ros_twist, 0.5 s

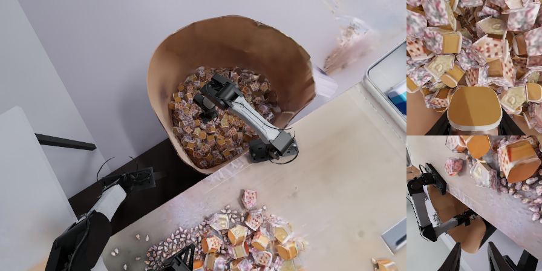R 242 -91 179, -40 57 -71, 34 -63 -70, 33. L -270 97 -327, 9 -4 -100, -39 92 -7, 54. Camera -6 12 816, -15 3 -99, 21 98 0

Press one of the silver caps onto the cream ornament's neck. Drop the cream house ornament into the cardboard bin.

right_twist: {linear: {x: -0.001, y: -0.001, z: 0.000}, angular: {x: 0.00, y: 0.01, z: 0.00}}
right_gripper: {position: 0.034}
left_twist: {linear: {x: -0.007, y: -0.007, z: -0.098}, angular: {x: 0.03, y: 0.00, z: 0.00}}
left_gripper: {position: 0.013}
